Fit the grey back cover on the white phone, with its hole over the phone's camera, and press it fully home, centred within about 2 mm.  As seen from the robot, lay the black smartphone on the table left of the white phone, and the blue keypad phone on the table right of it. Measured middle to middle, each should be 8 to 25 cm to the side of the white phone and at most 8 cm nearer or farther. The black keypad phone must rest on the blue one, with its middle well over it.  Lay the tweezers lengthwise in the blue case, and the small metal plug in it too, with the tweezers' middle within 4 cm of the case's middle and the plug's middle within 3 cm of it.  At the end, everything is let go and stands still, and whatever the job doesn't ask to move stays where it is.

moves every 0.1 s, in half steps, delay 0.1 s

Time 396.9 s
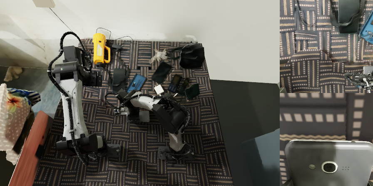C560 R496732338504600500497500600075 L443658356503589546600498496094

hold
hold
R500500500500502498514
R500500500500502498510
R502498500500502500506
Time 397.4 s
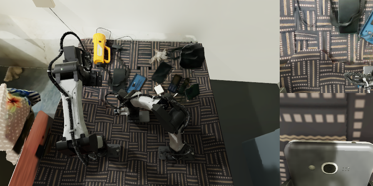C560 R496733338505600499497501600086 L443658356503589546600498496094

R502494502
R500494502
R498494500
R498494502
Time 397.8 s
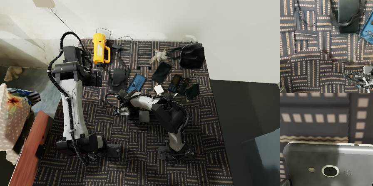C560 R496733338505600499498501600084 L443658356503589546600498496094

R500484502
R500474502
R510466502
R520458501504498503500
R528458502505498505500
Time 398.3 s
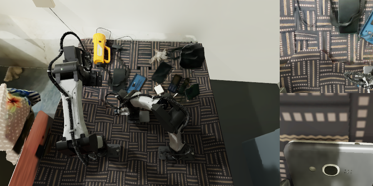C560 R497732338505600499499501600084 L443658356503589546600498496094

R534466501503496505500
R529480498
R517488497500494500500
R509490495500494500500
